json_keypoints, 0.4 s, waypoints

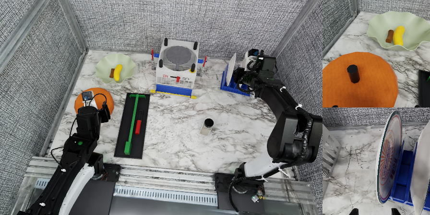R 466 -296 192, 77 16 -61, 7 -98 -17, 32. L 248 333 164, 89 24 -38, 27 -96 2, 70. Camera -161 22 871, 51 3 -86, 9 -100 1
{"right": {"points": [373.2, -316.2, 265.8, 464.0, -270.8, 196.7, 467.8, -322.1, 187.6]}, "left": {"points": [140.1, 303.9, 209.2, 259.4, 289.6, 164.8, 235.6, 375.9, 163.4]}}

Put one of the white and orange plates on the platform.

{"right": {"points": [372.7, -315.7, 266.4, 463.1, -270.7, 196.5, 466.6, -321.8, 187.5]}, "left": {"points": [129.3, 336.2, 178.0, 247.2, 323.5, 129.1, 222.0, 410.0, 129.1]}}
